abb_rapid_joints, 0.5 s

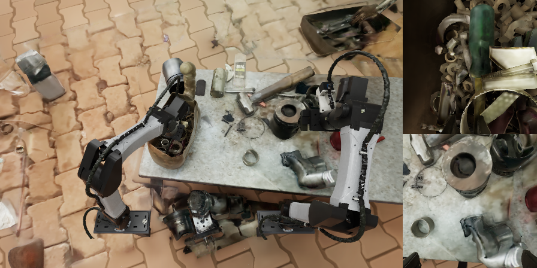R joints -13 77 97 -84 -5 -11, 274 -365 270, 44 -1 -90, -1 -100 1, 93. L joints -34 102 78 -51 -14 -14, 343 134 70, 34 6 -94, -28 -95 -16, 21. Camera -123 6 951, 46 0 -89, 0 -100 0
T_ROB_R: MoveAbsJ [-13.2,77.4,97.3,-84.0,-4.9,-11.3], vmax, fine, tool0;
T_ROB_R: g_MoveTo 93.2;
T_ROB_L: MoveAbsJ [-33.7,102.2,77.7,-50.5,-13.7,-14.2], vmax, fine, tool0;
T_ROB_L: g_MoveTo 21.4;

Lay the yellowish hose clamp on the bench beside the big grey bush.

T_ROB_L: MoveAbsJ [-33.9,101.0,81.6,-55.4,-13.5,-14.3], vmax, fine, tool0;
T_ROB_L: g_MoveTo 0.0;
